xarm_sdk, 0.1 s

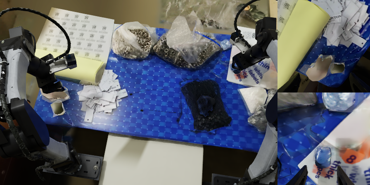R 491 -291 55, 16 10 -98, 58 -81 2, 52. L 280 401 142, 13 -22 -97, -87 -50 0, 85. Camera -15 56 900, 35 6 -93, 14 -99 -1
right.set_servo_cartesian([491.2, -290.7, 54.8, 179.0, -10.9, 35.7])
right.set_gripper_position(475)
left.set_servo_cartesian([280.4, 400.5, 141.9, -179.7, -14.7, -60.0])
left.set_gripper_position(773)

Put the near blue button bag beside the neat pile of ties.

right.set_servo_cartesian([492.5, -292.6, 21.1, 179.6, -10.2, 37.3])
right.set_gripper_position(473)
left.set_servo_cartesian([280.5, 400.5, 141.9, -179.9, -14.7, -60.1])
left.set_gripper_position(776)
